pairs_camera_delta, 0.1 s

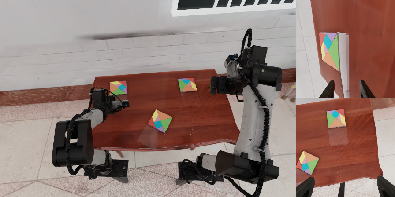R 310 -43 644, 3 6 100, 100 5 -3, 94. L -204 16 910, 13 -22 97, 6 97 22, 38. Camera 831, -1 -54 -84

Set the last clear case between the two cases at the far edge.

R: position x=+0 y=+0 z=+0 | L: position x=+1 y=+17 z=-45 rotation rx=-2.8 ry=+0.0 rz=-0.7 grip=+13
